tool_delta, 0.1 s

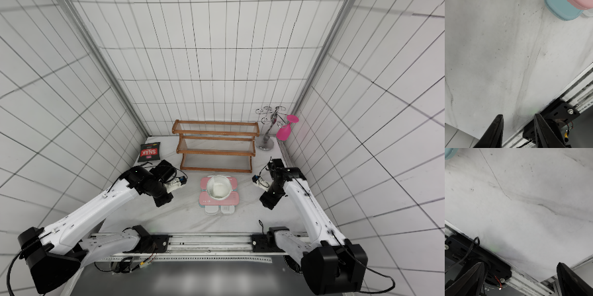R 236 655 226, 1 100 0, 71 -1 71, 81. L -265 630 224, -1 100 10, 57 8 -82, 34. Camera 791, 0 76 65, 100 0 0

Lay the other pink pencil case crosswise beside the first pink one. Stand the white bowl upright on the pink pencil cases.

R500500500500500500499 L499501501499499500501
